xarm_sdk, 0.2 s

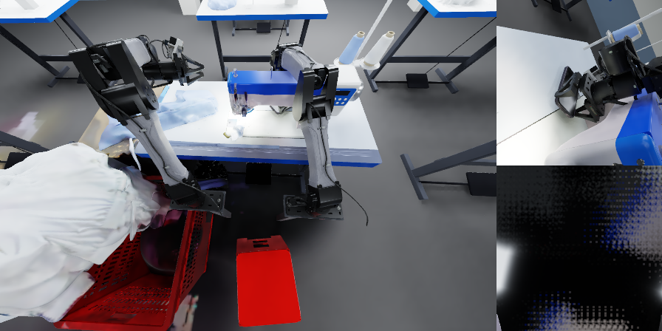R 495 -96 23, 4 -4 -100, -83 -55 -1, 80. L 478 240 211, 41 -88 -23, -37 -40 84, 42. Camera -84 -2 561, 40 6 -91, 7 -100 -3
right.set_servo_cartesian([495.0, -96.1, 23.2, -179.5, -3.3, -56.4])
right.set_gripper_position(739)
left.set_servo_cartesian([477.8, 240.0, 211.2, 105.5, -29.5, 17.5])
left.set_gripper_position(385)

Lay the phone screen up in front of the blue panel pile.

right.set_servo_cartesian([494.9, -96.0, 29.2, -179.1, -3.1, -56.4])
right.set_gripper_position(364)
left.set_servo_cartesian([477.8, 240.0, 211.4, 105.5, -29.5, 17.5])
left.set_gripper_position(388)
